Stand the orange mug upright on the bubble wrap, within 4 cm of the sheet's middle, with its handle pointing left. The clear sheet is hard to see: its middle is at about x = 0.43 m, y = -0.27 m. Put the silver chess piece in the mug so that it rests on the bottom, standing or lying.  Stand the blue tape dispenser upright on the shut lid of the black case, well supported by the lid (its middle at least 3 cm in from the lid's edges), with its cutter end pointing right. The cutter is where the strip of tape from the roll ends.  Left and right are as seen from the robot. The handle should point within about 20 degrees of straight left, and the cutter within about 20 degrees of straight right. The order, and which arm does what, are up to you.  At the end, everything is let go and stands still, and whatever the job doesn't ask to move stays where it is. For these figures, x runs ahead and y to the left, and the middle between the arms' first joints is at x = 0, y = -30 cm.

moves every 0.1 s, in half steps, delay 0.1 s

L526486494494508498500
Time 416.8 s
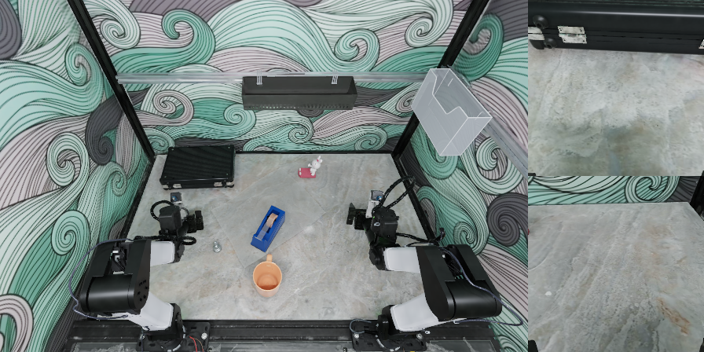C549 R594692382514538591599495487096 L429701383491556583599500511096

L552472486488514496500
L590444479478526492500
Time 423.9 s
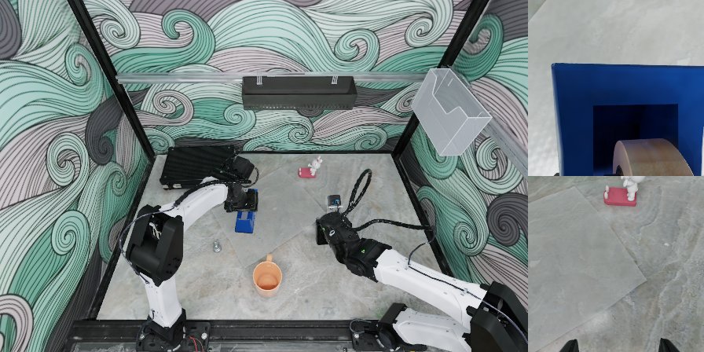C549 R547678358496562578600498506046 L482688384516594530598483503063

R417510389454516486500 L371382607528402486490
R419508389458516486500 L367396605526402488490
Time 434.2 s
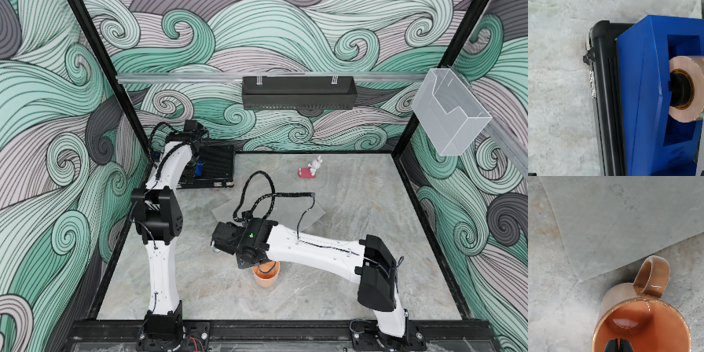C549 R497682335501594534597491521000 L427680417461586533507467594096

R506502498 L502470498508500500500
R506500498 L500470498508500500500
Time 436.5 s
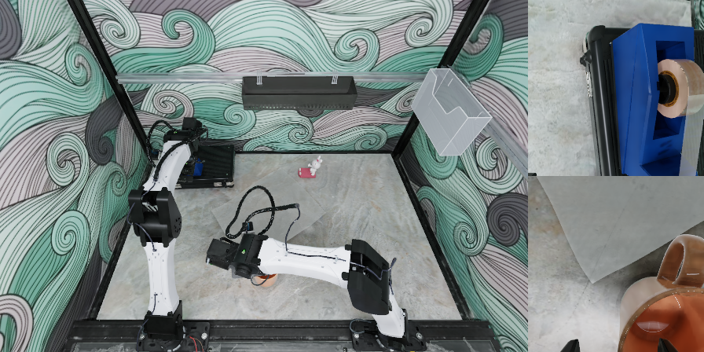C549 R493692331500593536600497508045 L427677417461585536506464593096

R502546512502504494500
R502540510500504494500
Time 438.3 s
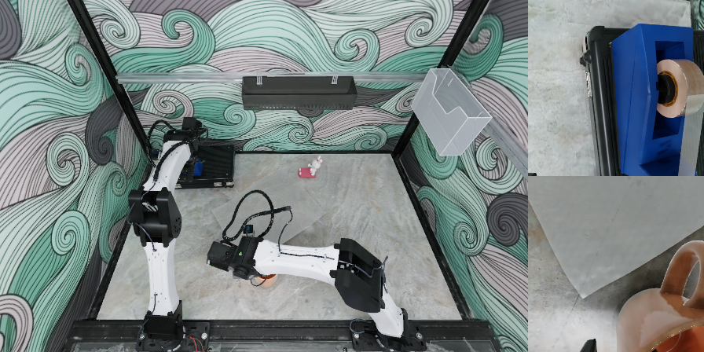C549 R494699333505593537600493505010 L427676417461585536506464593096

R498500496498500500491
R498500496498498500491
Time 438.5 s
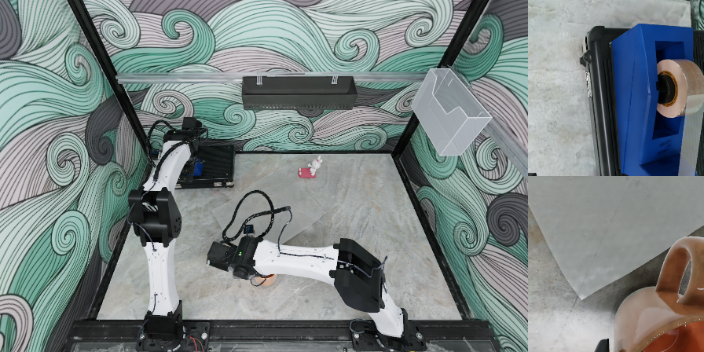C549 R494699333505593537600493505010 L427676417461585536506464593096

R498500496498498500491
R498478496
R498454496
R500412502
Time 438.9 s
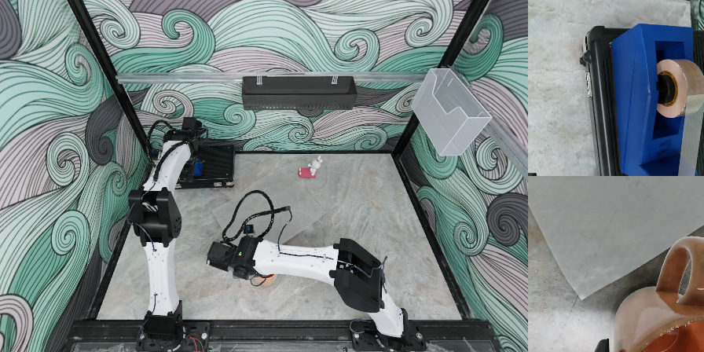C549 R493698333505593537600492505010 L427676417461585536506464593096

R504372506
R512384518500488500491
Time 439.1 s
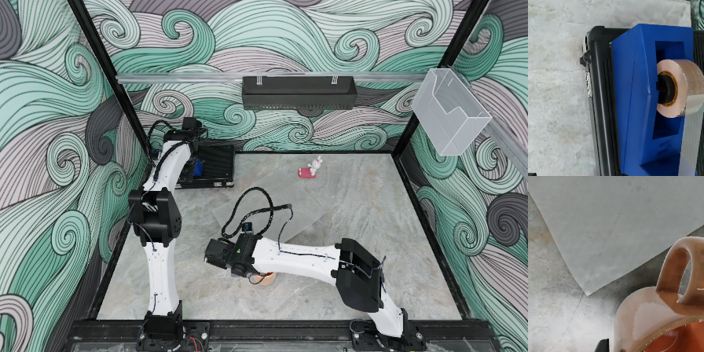C549 R491690333503593537600495505010 L427676417461585536506464593096

R526414526498476496491
R540454542498454490491 L508506484498512498500
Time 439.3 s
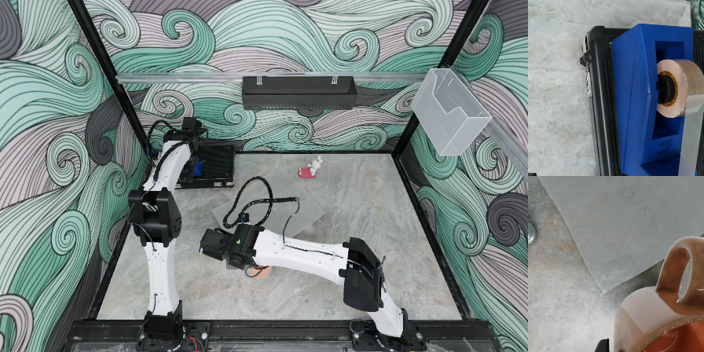C549 R491684336501593538600496507010 L427676417461585536506464593096

R540458554498434492491 L518510466494526496500
R532456566500420500491 L536514430488550494500
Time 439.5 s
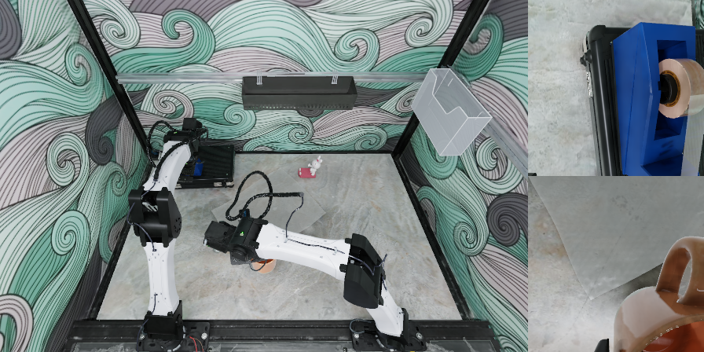C549 R495685340503594535598490518010 L427681414462586533509468594096

R517450572504410508491 L555494412490568490500
R503448574506404512491 L571478402492584490460
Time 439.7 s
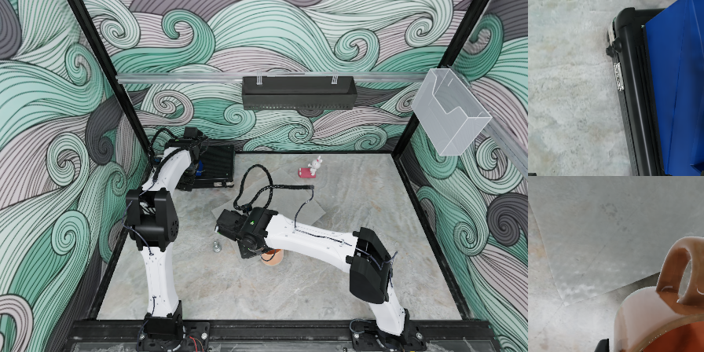C549 R500685346500595532593488535010 L429685405467590529520476595096

R495450572506400514491 L581478403494594488460
R489454572506398516491 L585494399490600492469
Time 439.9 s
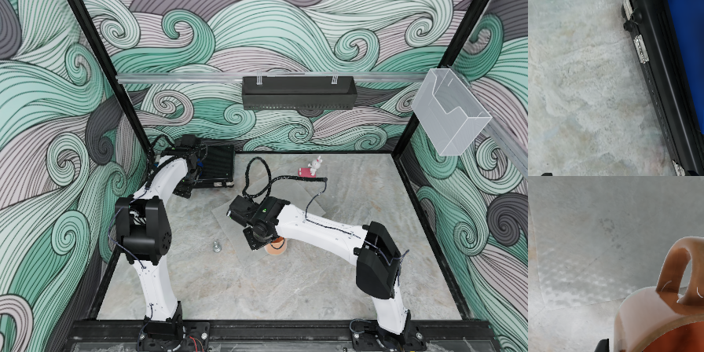C549 R502685353493595529584490553010 L434683396475591533538478590057

R492456570508396516491 L585510393484602494489
R492466568508396516491 L583516389482602498494
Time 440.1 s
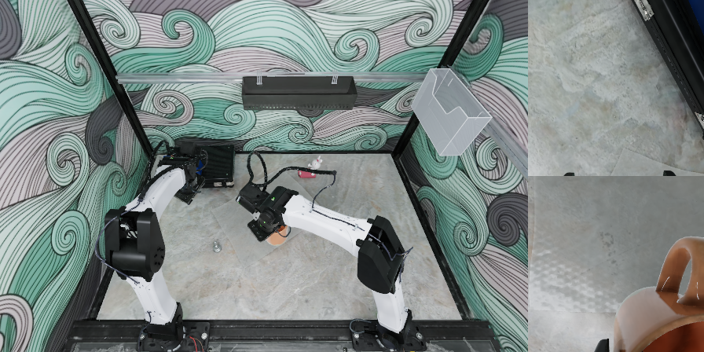C549 R504685359487596525572492569010 L439684386484593532558483580047

R488474568508396516491 L583516385482602500500
R480486568508394518491 L581516379482602502500
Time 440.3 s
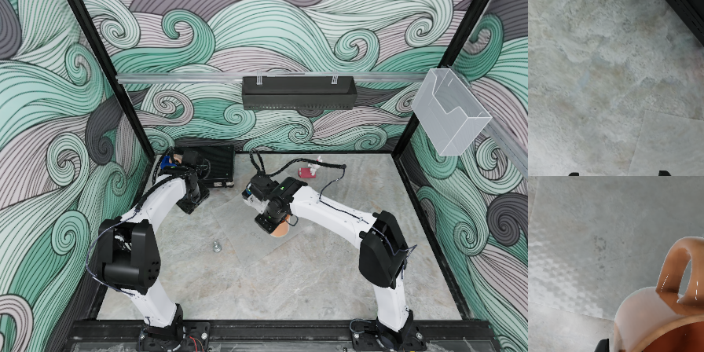C549 R507685365481596520556494583010 L445686377490595529575488565047

R480498568508394516491 L579516375482600506500
R484506558506396516491 L571518374484594508500
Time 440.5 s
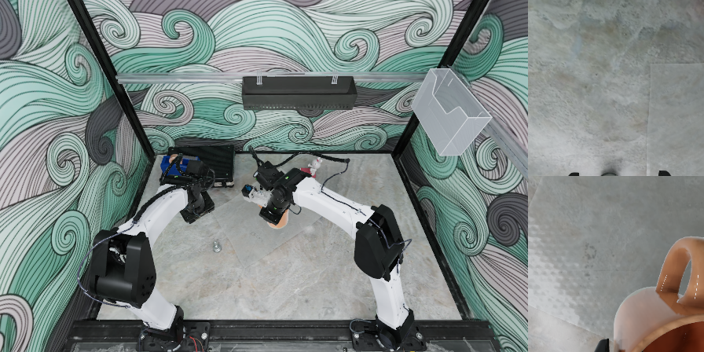C549 R507687372476596515537495593010 L451688368495597526589493545047

R486508552504396516491 L565520378484590510500
R486500536504410516491 L547516402488570508500
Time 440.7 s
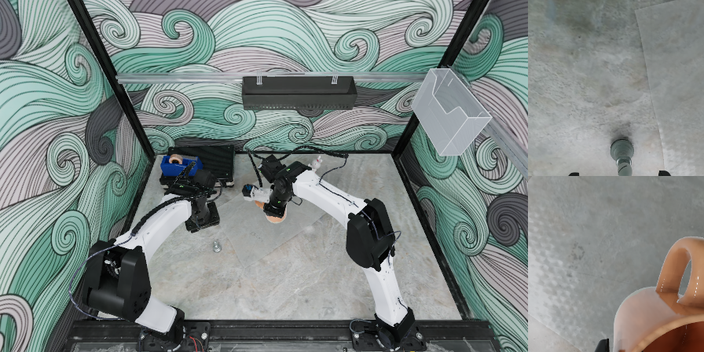C549 R508691379473596508516496599010 L456689358497598522597498523047

R486492524504422516491 L535510428490554504500
R484478500502446516491 L518506456494532500500
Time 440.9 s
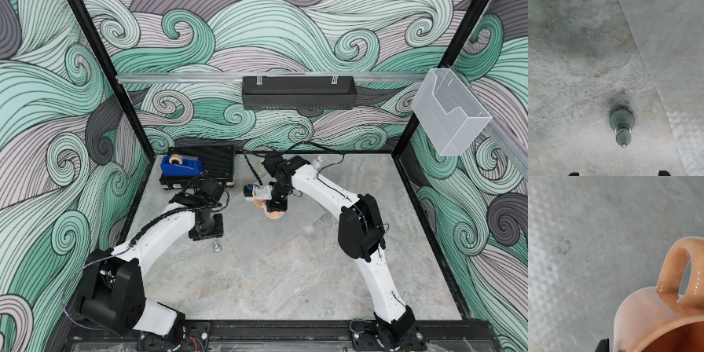C549 R508694383472596503499496600010 L459690352497598520600501508047

R478468490502462518491 L508502474496518498500
R478464486500476518491 L504500480498510496500
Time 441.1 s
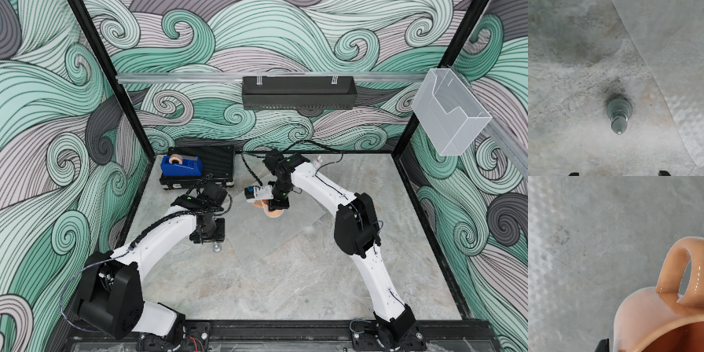C549 R509695383472596500489497599010 L460691351497598519600502503047

R476462490502484518491 L504500484500506494500
R476462494502488518491 L504500484500506494500
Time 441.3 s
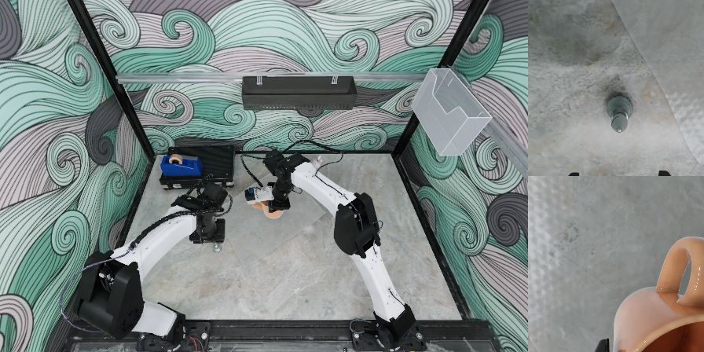C549 R509695382472596499487497599010 L459691351497598518600502503047

R476464496502490518491 L506500486500506494500
R478466498502492516491 L506498490500504494500
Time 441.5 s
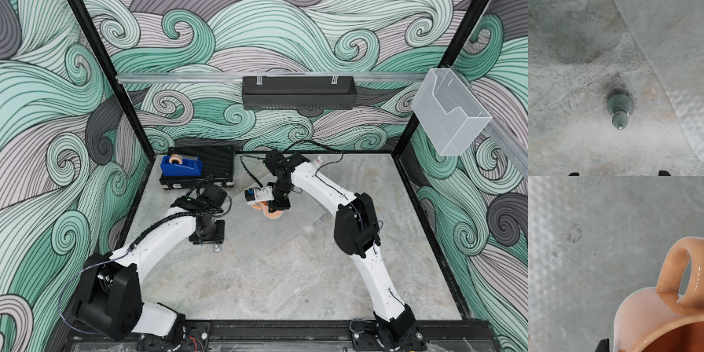C549 R508694382470595498485497599010 L459691350498598518600502502047

R482470498502496512491 L506498496
R490478498502498508491 L504502496
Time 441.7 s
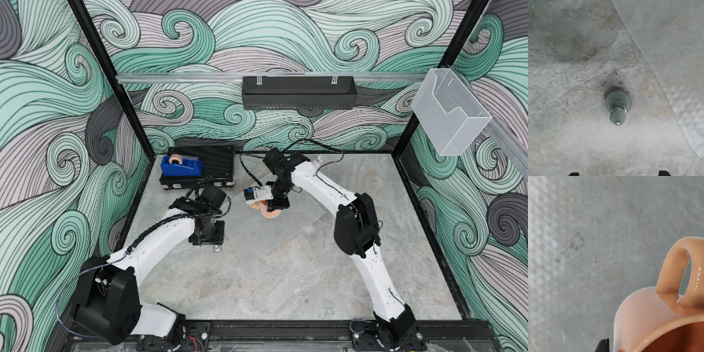C549 R506692382466594498483496598010 L460690349499598519600500501047

R496486498
R498488500
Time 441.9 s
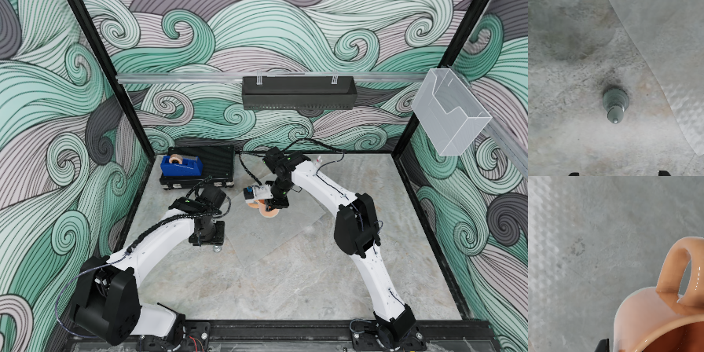C549 R506692382465594497483496598010 L460691349500598518600500500047

R500490500
R500490500 L500498504
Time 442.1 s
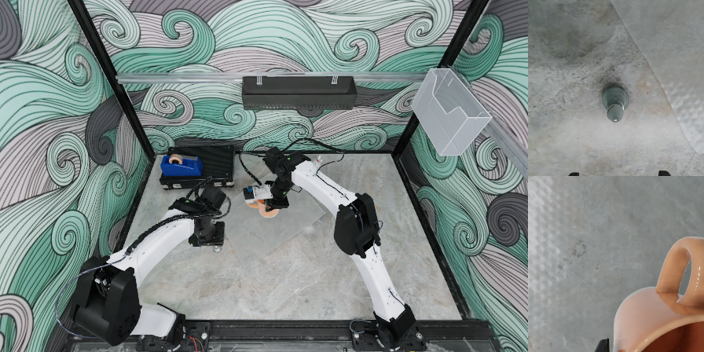C549 R506692382465594497483496598010 L460691349500598518600500500047

R502490502 L500498504
R502490502
R502492500
R500494500
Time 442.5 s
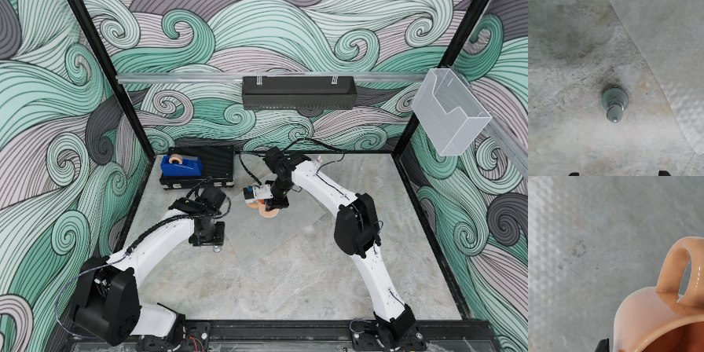C549 R505691382465594498483496598010 L460691349500598518600500500047

R502498500
R502504500
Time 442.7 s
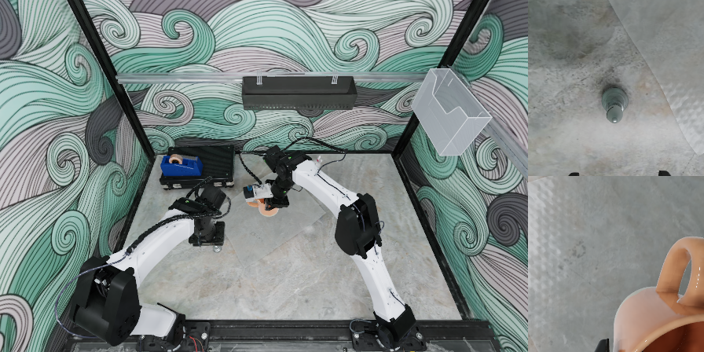C549 R505689382464593499483495598010 L460691349500598518600500500047

R502508500
R502508500
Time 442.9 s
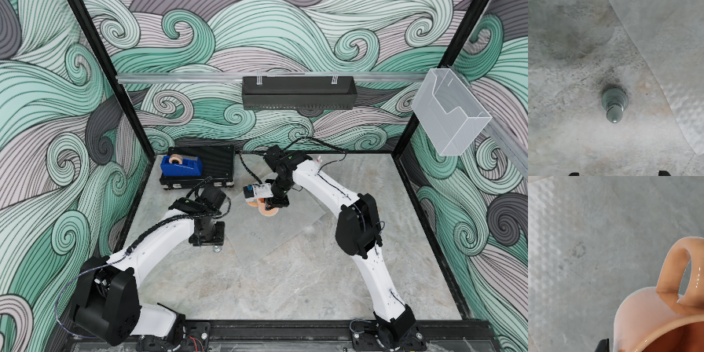C549 R506690382464593499483495598010 L460691349500598518600500500047

R500506502
R500506502
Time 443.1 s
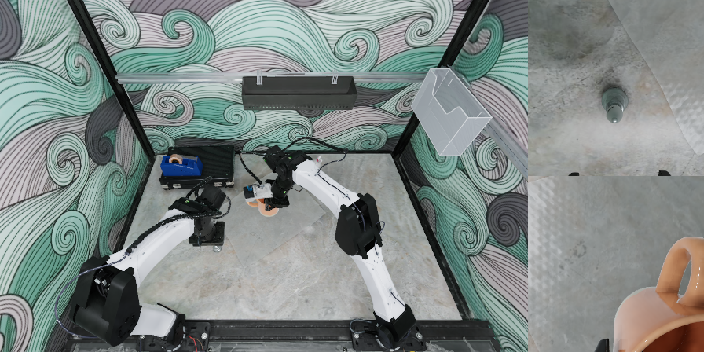C549 R506690382464593499483495598010 L460691349500598518600500500047

R500506502
R500504502
R500504502
R500504502
R500518502 L498524512
R500528502 L498544518
R500536500 L498560522
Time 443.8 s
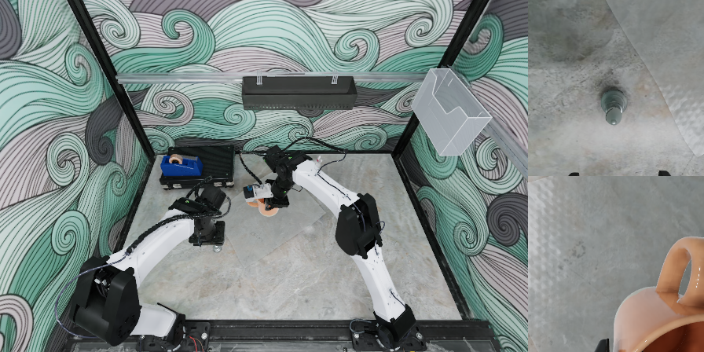C549 R505691382464593499483495598010 L461691350501598520600499500047

R502526500 L496556512
R500518502 L496548510
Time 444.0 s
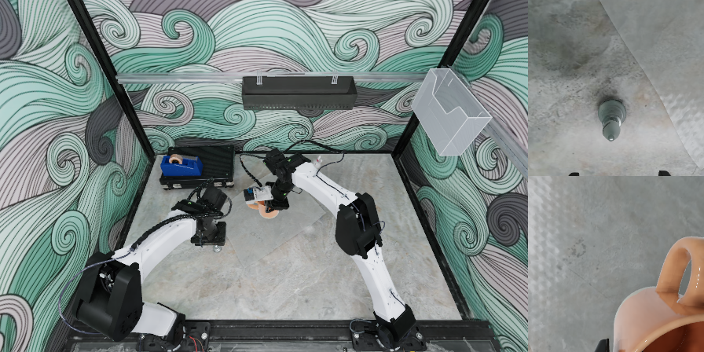C549 R506695381465594497483497598010 L460696351500598519600500500047

R498510506 L496542510
R498512504 L496544506
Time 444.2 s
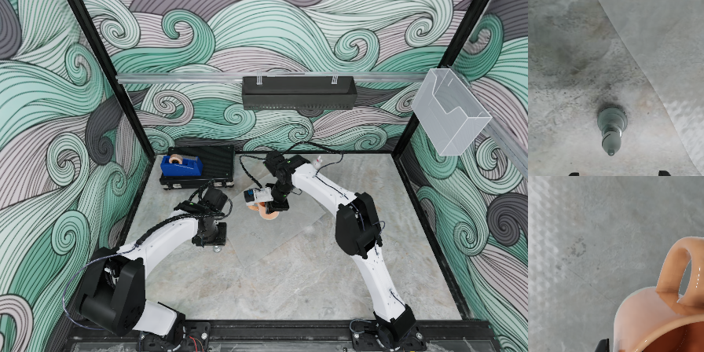C549 R506696381465594498483496598010 L461698353501598520600499499047

R500510502 L494546504
R500508502 L496540502
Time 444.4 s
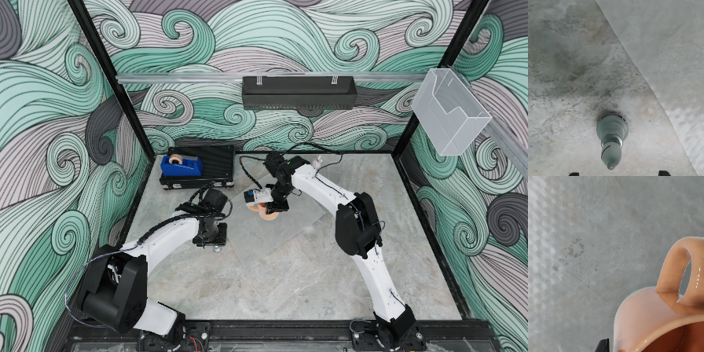C549 R506697382465594498483496598010 L461700353501598520600499500047

R500508502 L496536502
R500506502 L494536500
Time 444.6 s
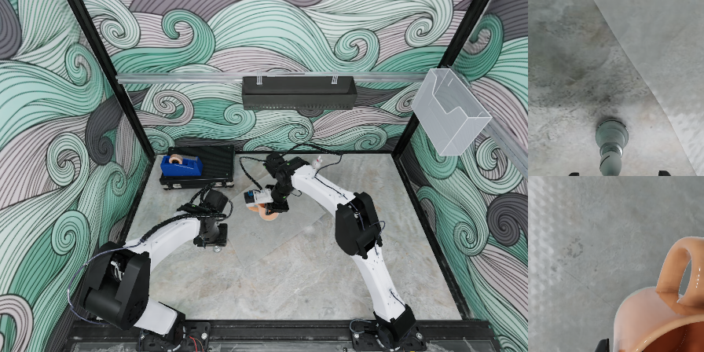C549 R506697382465594498483496598010 L461702354501598521600499499047

R500508502 L494536498
R500506500 L494536496494498502500
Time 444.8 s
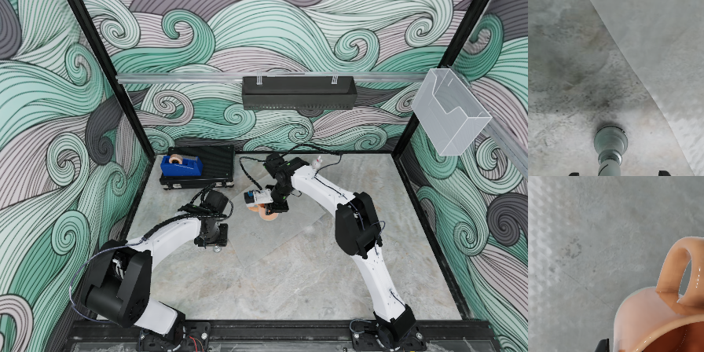C549 R506698382464593498483495598010 L461703354501598521600499500047

R500504500 L494530494494498502500
R502504500 L494524492494498502500
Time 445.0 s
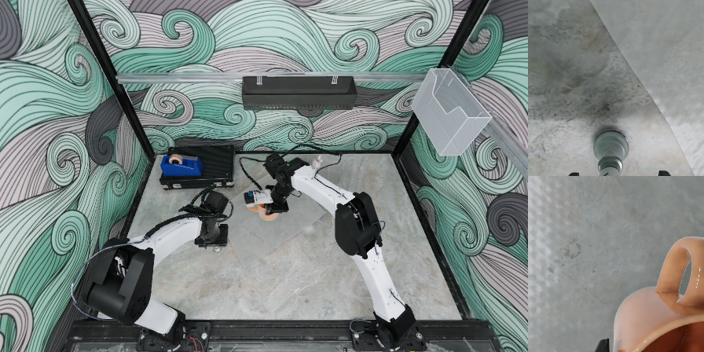C549 R506698382464593498483495598010 L461704355501598521600499500047

L492520492494498502500
L492520490494498504500
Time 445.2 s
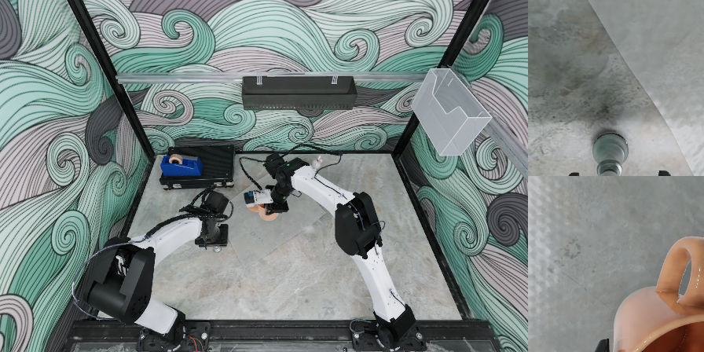C549 R506698382464593498483495598010 L461704355501598521600499500047

L492520490494498504500
L492520490494498504500
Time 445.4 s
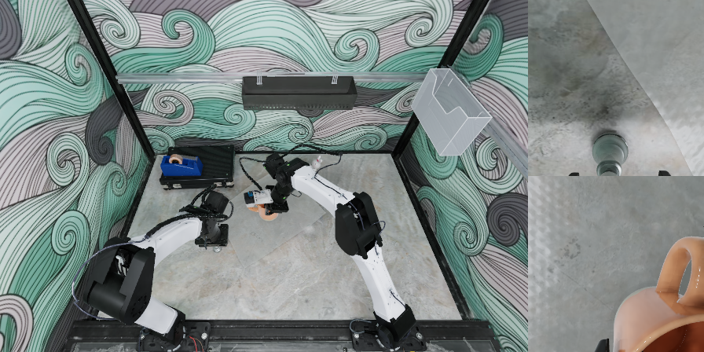C549 R506698382464593498483495598010 L461704355501598521600499500047

L492518490494498502500
L494510494
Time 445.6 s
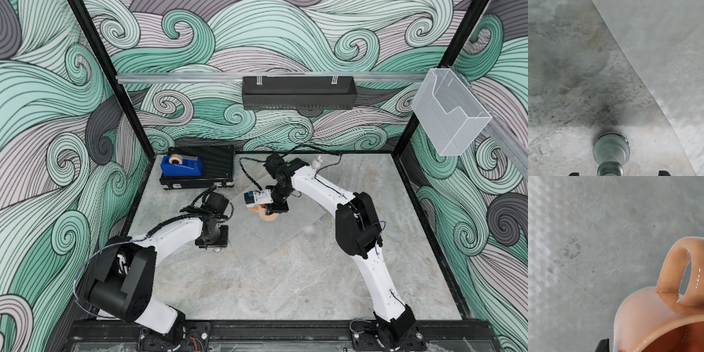C549 R506698382464593498483495598010 L460706354500598519600500500047

L496504498
hold
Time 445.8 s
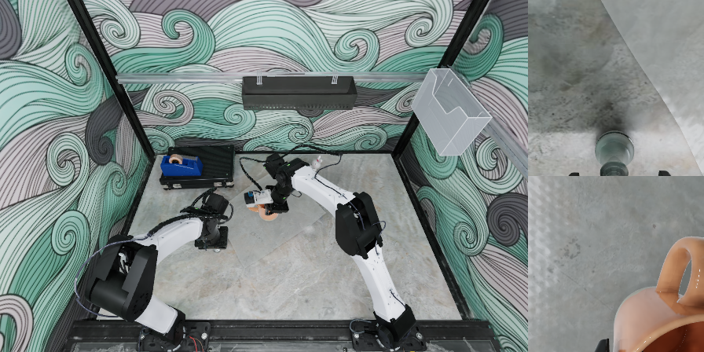C549 R506698382464593498483495598010 L460706354500598519600500500047

hold
hold
R500502500500500500529 L500500500500500500460
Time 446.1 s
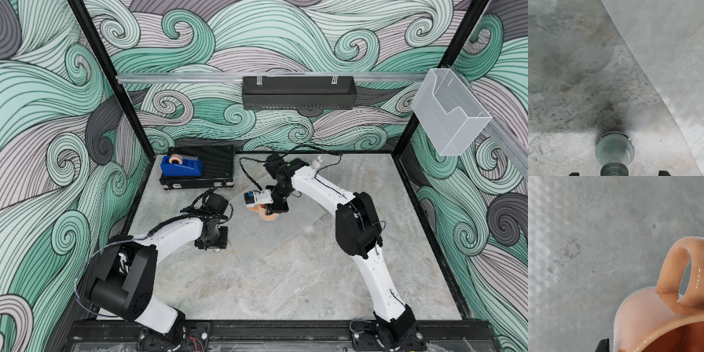C549 R506698382464593499483495598010 L460706354500598519600500500047

R500502500500500500529 L500500500500500500460
R502502498498500500522 L500500500500500500475
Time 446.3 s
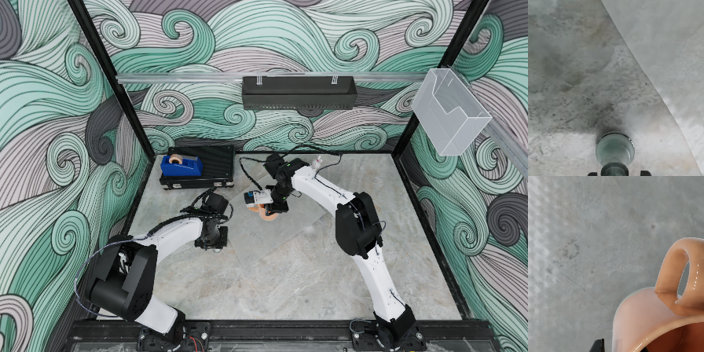C549 R505698383463593500483493598037 L460706354500598519600500500015

R504504492 L500500500500500500486
R506506492 L500500498500500500486
